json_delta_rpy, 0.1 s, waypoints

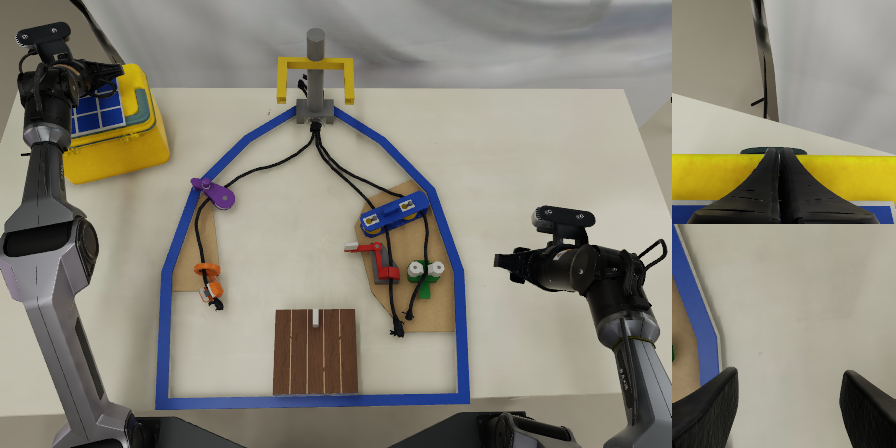R 262 -351 146, 35 -6 -94, -20 -98 -1, 54. L 644 448 166, 73 22 -64, 29 -96 1, 0. Camera 9 14 857, 42 -5 -90, -2 -100 5

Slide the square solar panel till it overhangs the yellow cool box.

{"right": {"position": {"x": -0.9, "y": -0.2, "z": -0.2}, "rotation": {"roll": 0.1, "pitch": 0.0, "yaw": 0.6}, "grip": 0.55}, "left": {"position": {"x": -16.7, "y": -3.2, "z": -8.8}, "rotation": {"roll": -0.5, "pitch": 3.1, "yaw": 0.3}}}
